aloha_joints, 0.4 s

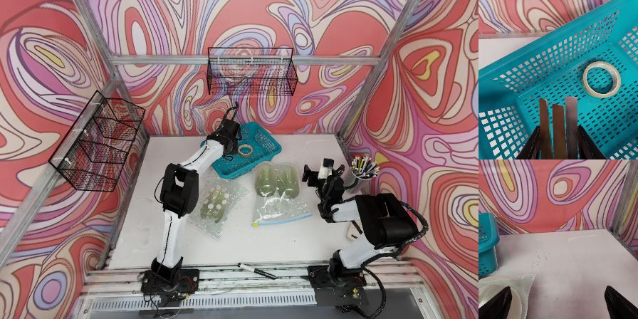R joints 4 92 22 61 6 3, 406 -302 127, 99 -5 -16, -6 -100 -4, 90. L joints -25 126 110 -38 -16 -18, 530 102 132, 64 1 -77, -2 -100 -2, 34. Camera -141 67 862, 63 -2 -77, -3 -100 1
[-0.440, 2.194, 1.921, -0.661, -0.280, -0.315, 0.37, 0.067, 1.614, 0.378, 1.068, 0.102, 0.051, 1.00]

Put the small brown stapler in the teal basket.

[-0.435, 2.445, 2.050, -0.532, -0.230, -0.283, 0.00, 0.067, 1.614, 0.378, 1.068, 0.102, 0.051, 1.00]
